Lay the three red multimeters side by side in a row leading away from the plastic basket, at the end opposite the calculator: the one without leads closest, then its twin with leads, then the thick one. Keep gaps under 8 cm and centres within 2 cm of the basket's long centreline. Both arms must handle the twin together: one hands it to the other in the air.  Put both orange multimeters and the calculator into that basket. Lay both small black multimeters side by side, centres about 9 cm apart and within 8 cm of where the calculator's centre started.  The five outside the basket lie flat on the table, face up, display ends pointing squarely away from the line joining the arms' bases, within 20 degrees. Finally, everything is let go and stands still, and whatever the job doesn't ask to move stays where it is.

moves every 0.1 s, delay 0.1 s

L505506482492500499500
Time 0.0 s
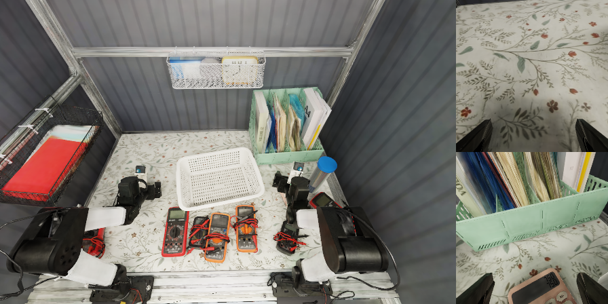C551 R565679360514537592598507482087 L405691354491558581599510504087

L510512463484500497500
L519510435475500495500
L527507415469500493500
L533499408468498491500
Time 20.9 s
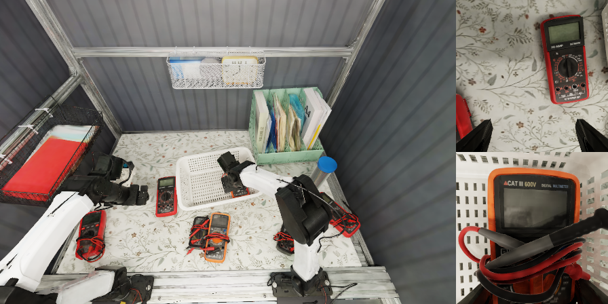C551 R509689353505591540596485522077 L409663322499595532600501501087

R496501501
R497501501
hold
hold
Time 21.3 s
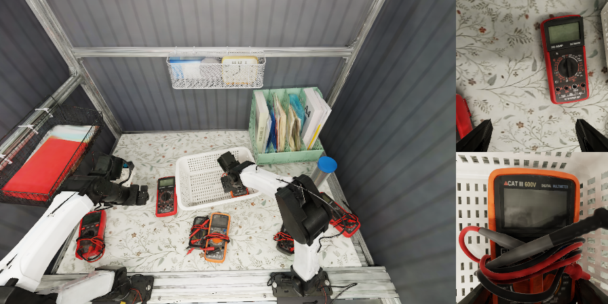C551 R508689353504591540596486522077 L409663322499595532600501501087

hold
R500501500500501500514
R500501500500501500511
R500501500500501500510
R503501497
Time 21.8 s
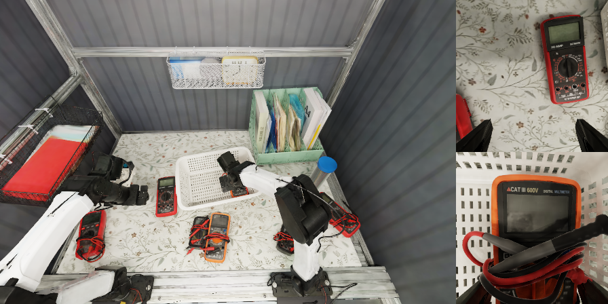C551 R507690355503591542597487522086 L409663322499595532600501501087

R504500495
R504500495
R503482493499501499500
R502463493
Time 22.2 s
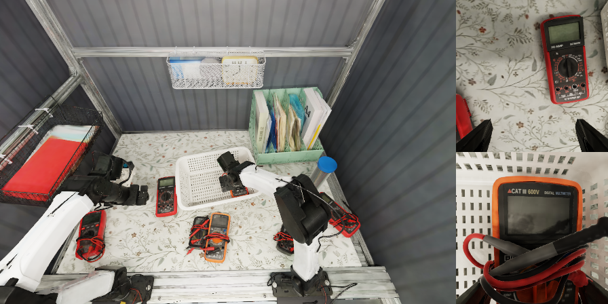C551 R508690354504591541597486522086 L409663322499595532600501501087

R501445489500500499500
R499428486501500499500
R505424476500497497500
R514429467498494494500
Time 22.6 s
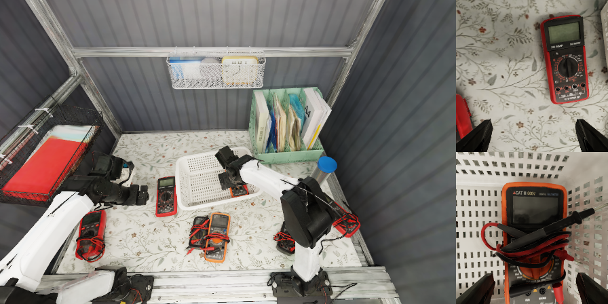C551 R506675352503592540596486523086 L409663322499595532600501501087

R538448459494490493500
R556461457492486492500
R573473457491484492500
R584481460491483492500
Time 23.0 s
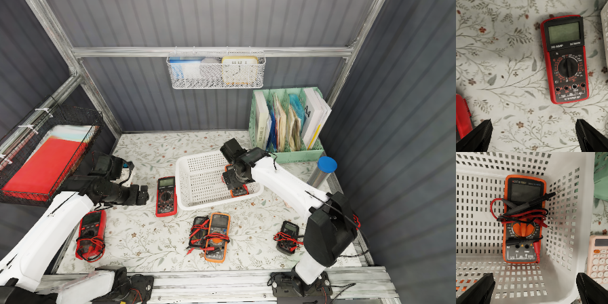C551 R519661341505593536593483531086 L409663322499595532600501501087

R585491462492482492500
R583498463493480491500
R580504468495480490500
R578507473497479489500
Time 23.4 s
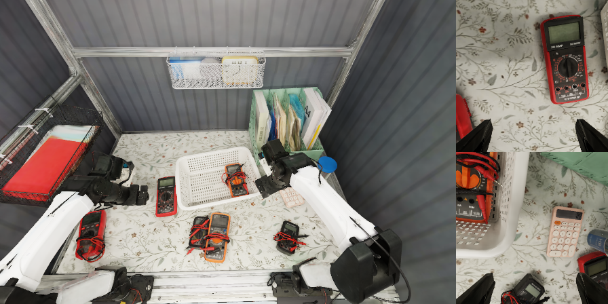C551 R550660332510595530589478540086 L409663322499595532600501501087

R578510476498479488500
R578512478499478487500
R579514480500478486500
R579514482500477485500
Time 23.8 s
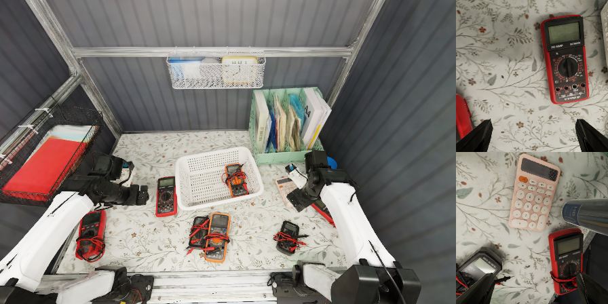C551 R578666323518595526583472549086 L409663322499595532600501501087

R580519484498480486500
R581522487496482487500
R569524491496487490500
R557526495496492493500
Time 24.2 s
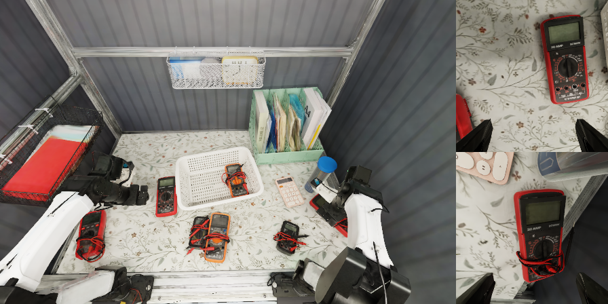C551 R605674315526594520577467555086 L409663322499595532600501501087

R533524499498494497500
R516522502500496499500
R503514501500497501500
R498507499
